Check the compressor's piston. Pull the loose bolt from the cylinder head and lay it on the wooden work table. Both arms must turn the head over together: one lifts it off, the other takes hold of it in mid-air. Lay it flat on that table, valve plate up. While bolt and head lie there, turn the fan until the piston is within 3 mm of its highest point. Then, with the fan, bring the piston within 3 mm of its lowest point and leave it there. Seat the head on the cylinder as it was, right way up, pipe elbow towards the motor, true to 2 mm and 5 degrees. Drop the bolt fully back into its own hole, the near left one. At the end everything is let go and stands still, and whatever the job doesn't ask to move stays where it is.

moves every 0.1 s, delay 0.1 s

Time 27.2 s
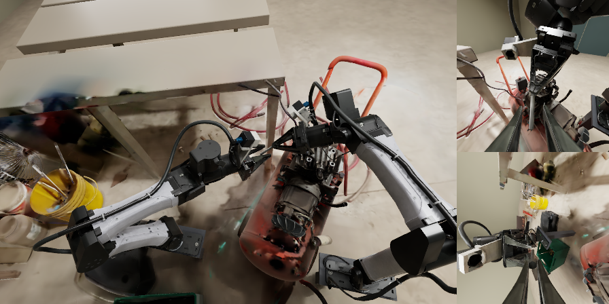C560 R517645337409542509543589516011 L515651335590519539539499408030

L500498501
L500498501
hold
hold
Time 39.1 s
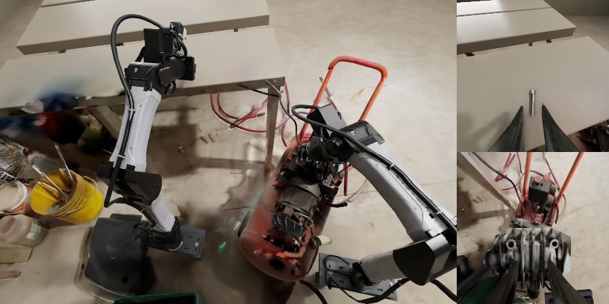C560 R555670342514590541597496475040 L456628406518557580598499479026

R498487500 L501498488503500500500
R498477502 L501496476505500499500
R497467505 L500489465508500499500
R494460509506497499490 L501483456510501499500
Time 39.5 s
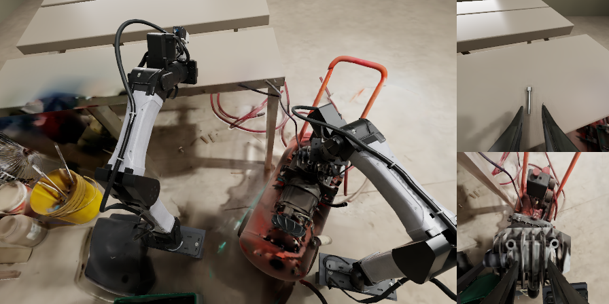C560 R556670339515592535597494476040 L458630403520555581597499477026

R493454511511495497490 L503484452510502499500
R489456505514488489490 L512491452506507501500
R489460500516483481490 L519496454504511503500
R489463496517478474490 L529501460500518506500
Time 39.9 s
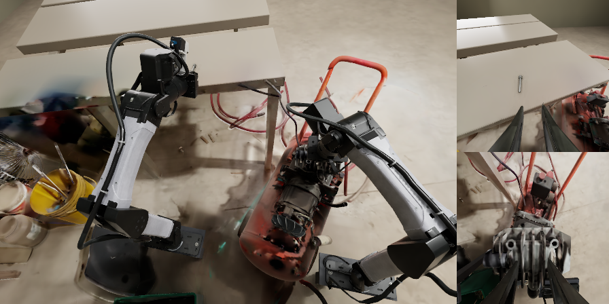C560 R550663337517591538598487489040 L463624386527546585595500470026

R492461494519476471490 L535505463498523509500
R496460491521476469490 L539506463496527511500
R499461490521476468490 L542501462497530511500
R500462492522476468490 L542493460499531509500
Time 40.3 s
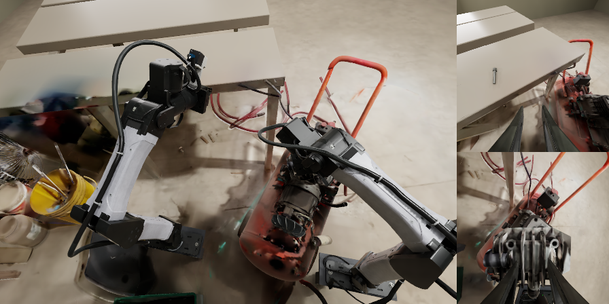C560 R543661331524583550592464515040 L474628376539554575587505451026

R499463495523476467490 L542493459500532508500
R499463495523476467490 L540495456500533507506
R499463495524476467490 L537495454500533506506
R499463495524476467490 L533494451500533505505
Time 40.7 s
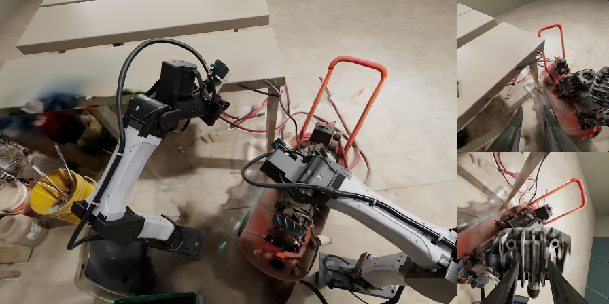C560 R536660323526567569565435539040 L488628360557562554563510423031

R499462494524476467490 L531493448500534504500
R499462494524476466490 L528492446501534503500
R499463494524476466490 L526491445501534502500
R500464493524477464490 L522491445500533502500
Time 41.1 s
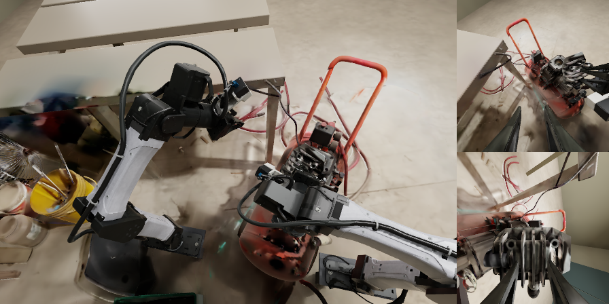C560 R531660318515551585531416545040 L497628342567568531534509406033

R501465491524477463490 L519490445500533501500
R502466490523478462490 L515491450500530499500
R503468489522479460490 L512491455501527498500
R503470489522481460490 L510493463500522498500
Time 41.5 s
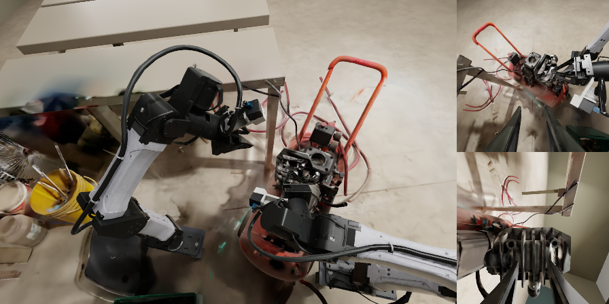C560 R526659314495533594493406533040 L503628326570571508504507400033

R502473488521481459490 L509495470500518498500
R503476489518484462490 L509499478500513498500
R503478490516486466490 L508501483500510498500
R502478493513490475490 L508503488500507498500
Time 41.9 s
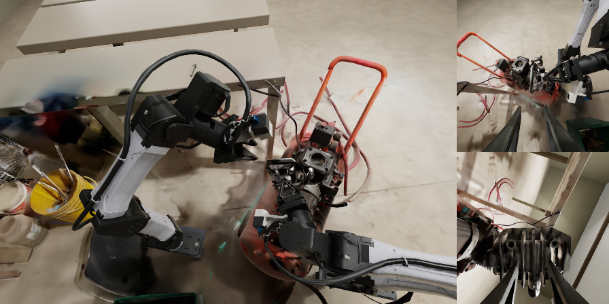C560 R524658310480523595454412511040 L506627319571570498490508401033

R501479495510493482490 L508506493500504499500
R502479498508497491490 L504506494499503500500
R504478500506500498490 L500504495
R506478502505502502490 L499502497
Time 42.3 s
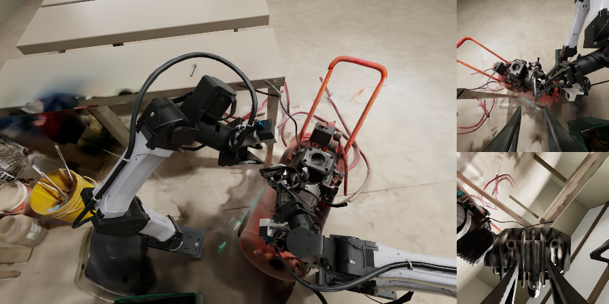C560 R523658308474522594437422501040 L508628318572570497488508401033

R506477502505504505490 L499502497
R506477502504504506490 L499502497
R507477502504505507490 L499502497
R507479502504505506490 L499501497
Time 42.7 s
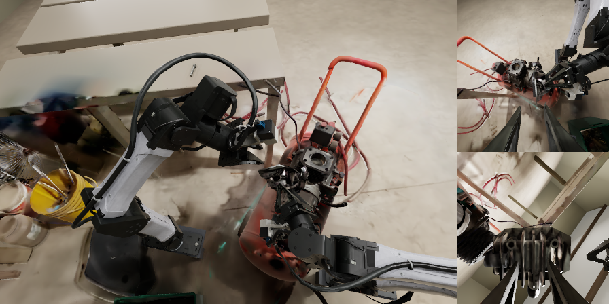C560 R523658308474522594437423500040 L508629318571570496487508401033

R505481502503504506490 L499499497
R503485502502503504490 L499498497
R500489501501501503490 L499498497
R499492500 L499498498
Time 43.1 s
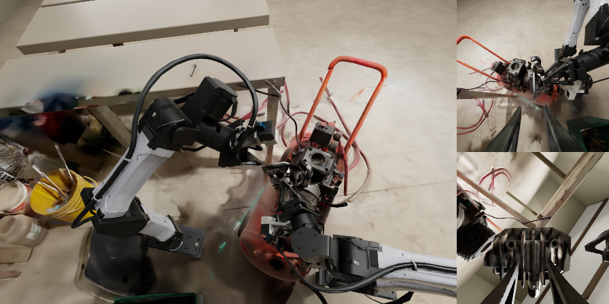C560 R525653309477518596440420500040 L508629317571570496487507401033

R499497500
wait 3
L502502501
L504505501
L505506501
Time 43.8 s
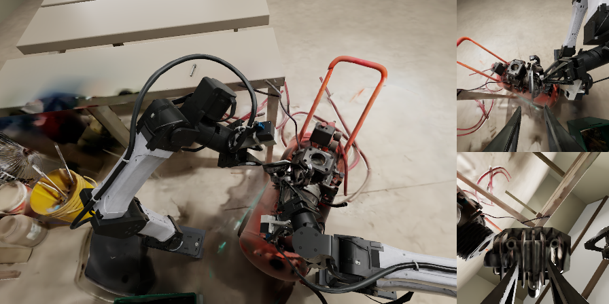C560 R525653309477517596441420500040 L508629317572569495486508401033

L504507500500500500500
L504506500
L504506500
L504506501499499500500
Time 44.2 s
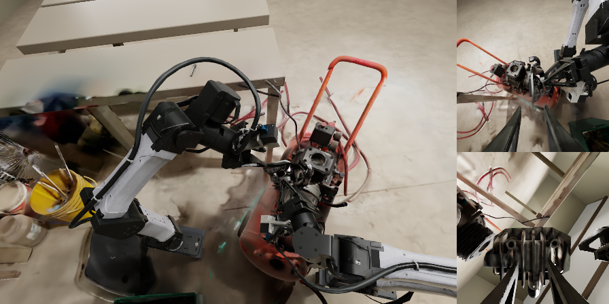C560 R525653309476517596441419500040 L510631317572569495485508402033

L504507502
L503507501
L504506500499498500496
L504506500
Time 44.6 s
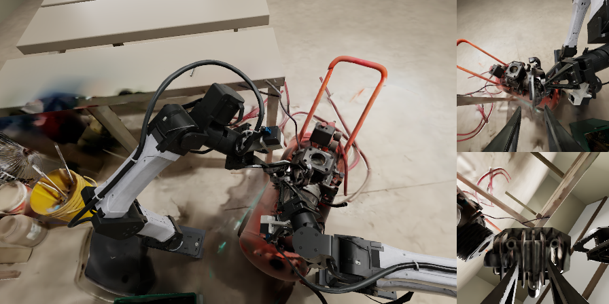C560 R525653308476517596441419500040 L512633317573568494484508402032

L503506501
L503507502499497500500
L504506502
L503506502
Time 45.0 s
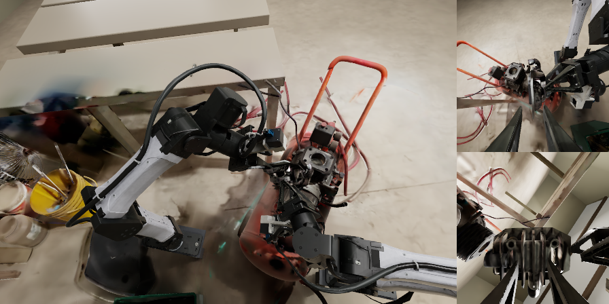C560 R525653308476517596441419500040 L514635316574567494484508402030

L503506502
L504507503
L503506503
L503506503500497501500
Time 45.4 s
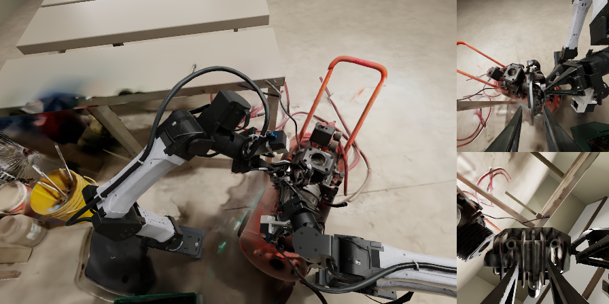C560 R525653308476517596441419500040 L516636316574567493484508402030

L504507503500497501500
L503507503500497502500
L503506503500497502500
L504507504500497501500
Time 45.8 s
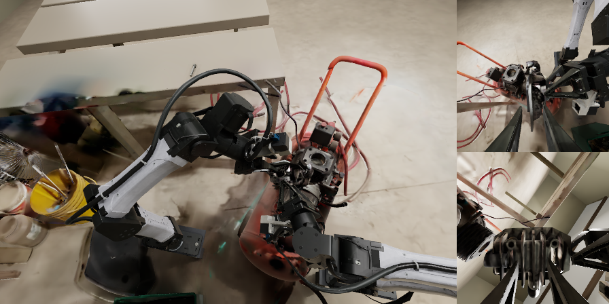C560 R525653308476517596441419500040 L517637316574567493483508402030

L504508504499497501500
L504509504499497502500
L505508504499497502500
L505507504500497502500
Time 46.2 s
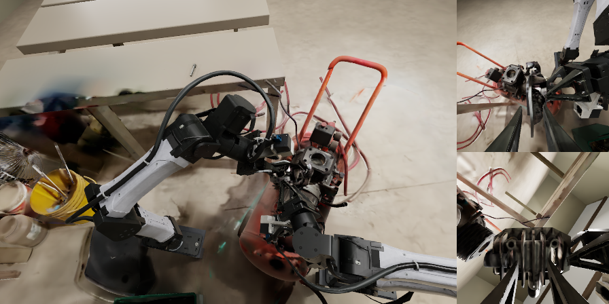C560 R525653308476517596441419500040 L519638316575566493483508402030

L503508504499496503500
L502508505499496503500
L502508505499496503500
L502508505500497502500
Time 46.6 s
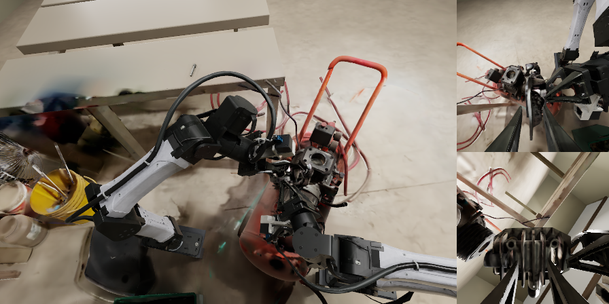C560 R525653308476517596441419500040 L519639315575566493484508402030

L502508505500497502500
L501508505500497503500
R498500499 L500500500500500500500
R498499499 L500500500
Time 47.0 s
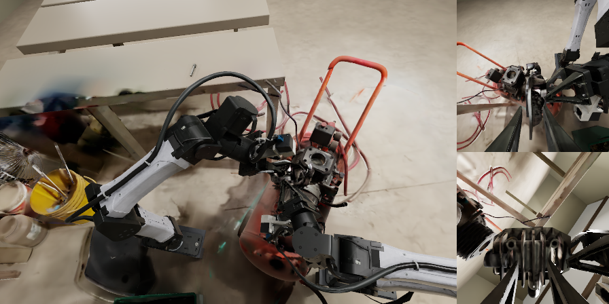C560 R525653309477518596440420500040 L519639316575566494485508401030

R498499499
R498500500
L500500501500500500470
R498500499 L500501501500500500470
L500501501500500500492
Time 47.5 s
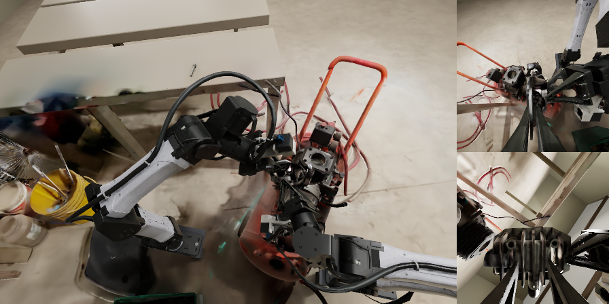C560 R525653309477517596440420500040 L519639316575566494486508401007

hold
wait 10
R499500500500500500525
R499500500500500500525
R499500500500500500521
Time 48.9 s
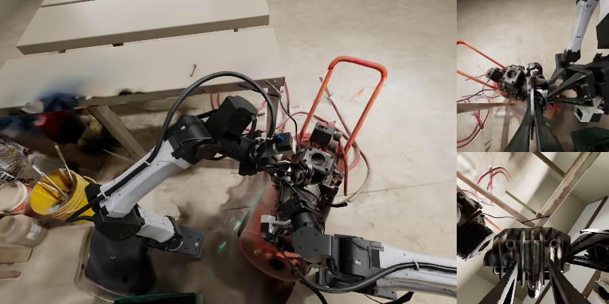C560 R525652308476517596441419500053 L519639316575566494486507401005

R502505501 L500496501
R502505501 L500496501
R502505501 L500496501
R504504495 L500496501
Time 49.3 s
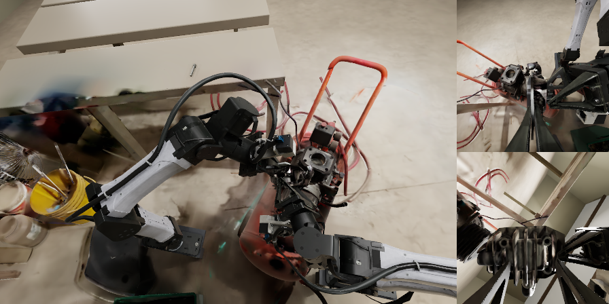C560 R524651308475516596442418499064 L519640315574566493485507401004

R505502488 L500496501
R503504482497501501500 L500495501
R502506479495501505500 L500492501
R492524484488503510500 L498485502504498498497
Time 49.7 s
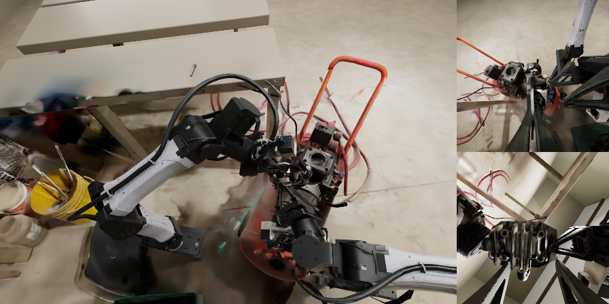C560 R524650302474519595440420500064 L519642317572569495486508401004

R481537489481504516500 L497481506508497499497
R476549490474508521500 L494473520518492502497
R474560488469510523500 L494463532527489503497
R480562485467515525471 L492457541534485504497
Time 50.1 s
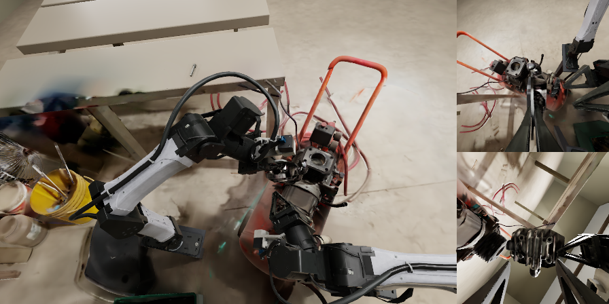C560 R519659299476532592447417516064 L517641320568573504490515402004

R486561483466520526471 L489456548538483506497
R494559481468526523460 L486458552540481508497
R500557479469531520463 L484458554541479510497
R506553478473535518479 L481457555542478510497
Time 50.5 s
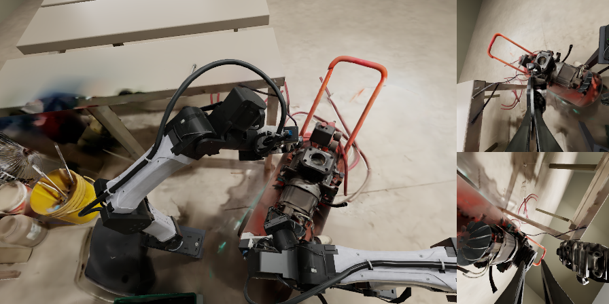C560 R515673294485555582469418549011 L516632333559572537499546411004

R510550478476538516500 L479454556543477510497
R515544478481541513500 L474452560545476510497
R519540478484543510500 L470451562545475511497
R520536479488540507500 L462461562542474514497
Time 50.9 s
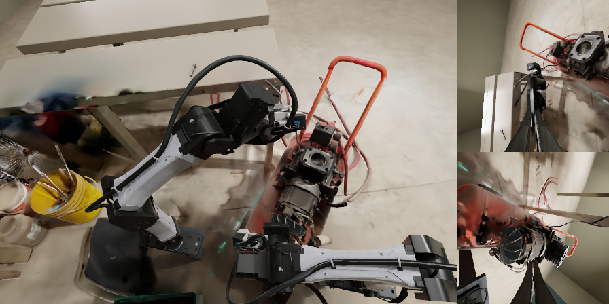C560 R516685288508572569505431572000 L516620352545549575509581442004

R520533481491537505500 L455472560537474517497
R519534487493530503500 L447477559532475516497
R519536491495524501500 L442475555529477514497
R520540498496516498500 L441475549525480512497
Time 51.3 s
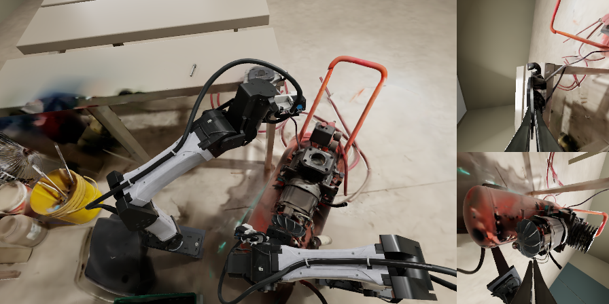C560 R517691284520577561529436571000 L511619371527527592508595469004

R523545503497511495500 L443477545522482511497
R526542504497507491500 L452484538517486510497
R526535503497505490500 L462489532513489508497
R524525501497503490500 L474496526509493505497
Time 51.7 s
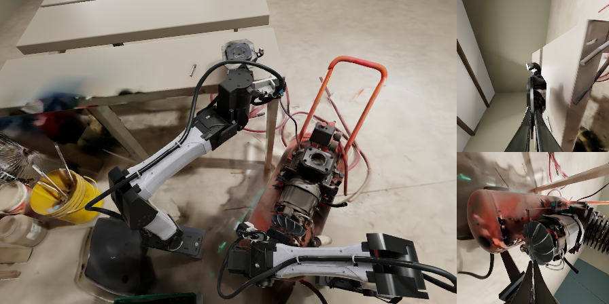C560 R517700285521579558539439569000 L498617389511508599502600491004

R523519500498503490500 L484503525507496503497
R523516500498502490500 L491513525504498503497
R522516500498502491500 L496519525
R522515500498502491500 L498515520
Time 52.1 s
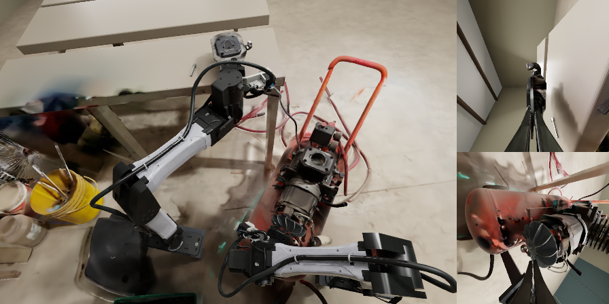C560 R518702285522579557539439569000 L493621398505503600499600497004

R522515500498502491500 L497506515
R517511500498502492500 L496495507503500497497
R510507499498501495500 L494487502504499497497
R506504499 L494485500504499496497
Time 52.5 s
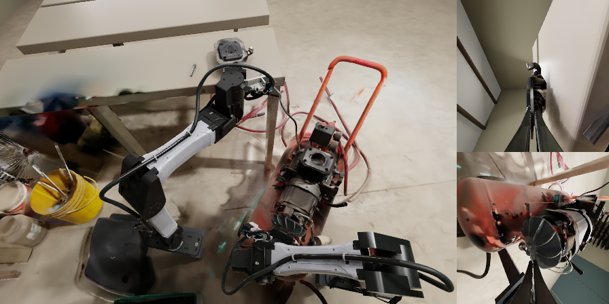C560 R522705285527578556537438569000 L494628403506505600496600495004

R504501499 L493485499504498497497
R502500500 L493485499504498496497
L493485499504498497497
L493487499503498497497
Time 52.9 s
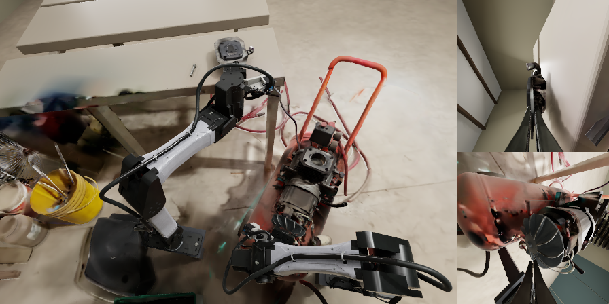C560 R523706285529578555536438569000 L494627403507504600497600496004

L494489499502498498497
L496490498502499498497
L497490498
L497490498
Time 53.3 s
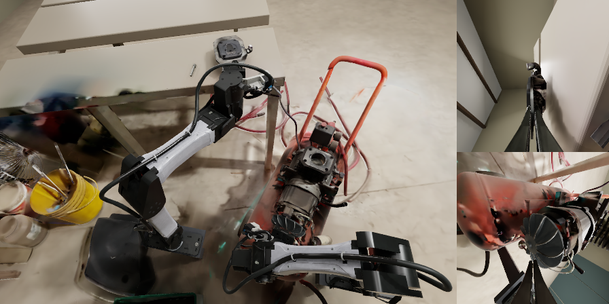C560 R523706285529578555536438569000 L493626404506503600497600497004

L497491498
L497491498
L497494498
L497497498
L498501498
L498506498
